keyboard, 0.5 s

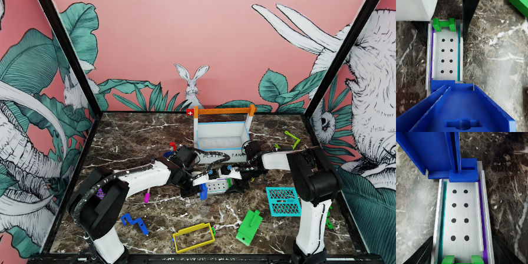R 133 874 445, -71 70 -8, -11 0 99, 66. L 14 818 395, 49 87 9, 14 3 -99, 7. Camera 887, 1 76 64, 100 -1 0

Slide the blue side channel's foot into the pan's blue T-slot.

R> a1 x6 L> x7
